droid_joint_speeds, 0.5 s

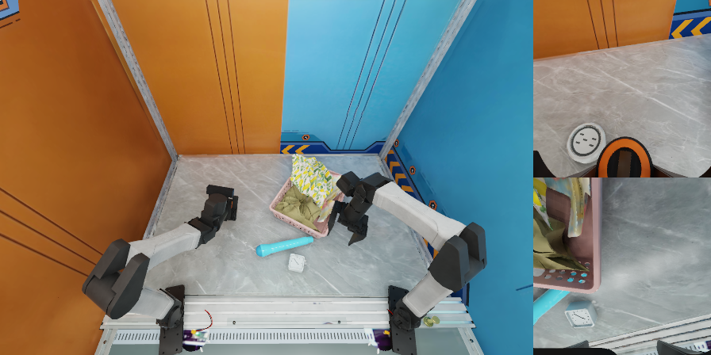R joints -45 99 86 -77 -9 55, 224 -189 149, -6 14 -99, -44 -89 -10, 74. L joints 49 86 43 12 -21 -7, 376 235 104, 87 -9 -48, -14 -99 -7, 56. Camera -107 62 879, 64 1 -77, 0 -100 -1

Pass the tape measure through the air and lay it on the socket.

[-0.38, -0.15, -0.23, -0.06, -0.01, -0.44, 0.01, 0.34, 0.26, 0.14, 0.14, 0.22, 0.04, 0.80]
